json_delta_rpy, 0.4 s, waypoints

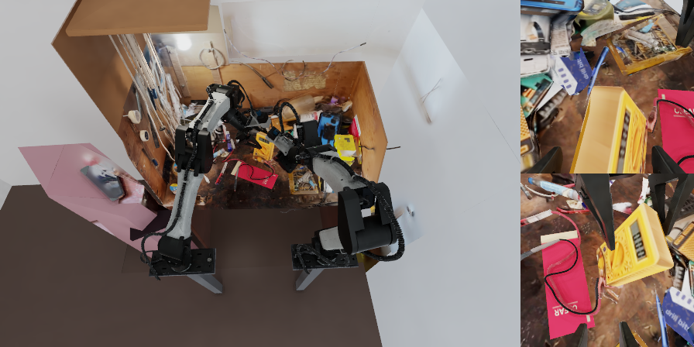R 319 -102 119, 48 50 -72, 77 -63 7, 24. L 420 -47 89, -28 -71 -65, -93 36 0, 69. Camera -193 -33 889, 50 0 -87, -4 -100 -2

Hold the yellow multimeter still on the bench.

{"right": {"grip": 0.24}, "left": {"position": {"x": -0.1, "y": 0.9, "z": -3.0}, "rotation": {"roll": 0.6, "pitch": 0.3, "yaw": 0.0}, "grip": 0.72}}
